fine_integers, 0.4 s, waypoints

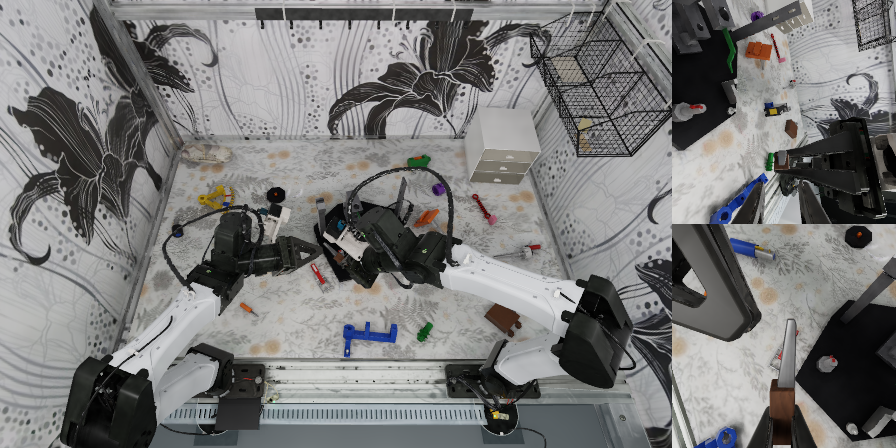R 219 21 170, 29 58 -76, 86 -51 -5, 13. L 229 91 196, 29 -90 -33, -18 -39 90, 22. Camera -125 39 903, 52 1 -86, 0 -100 -1
21895,2125,17007,-23009,-12904,-8024,1336,22942,9143,19575,19291,126,4065,2191

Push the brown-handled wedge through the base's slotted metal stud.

22050,2252,17457,-22900,-12892,-8202,0,22942,9143,19575,19279,114,4070,2209
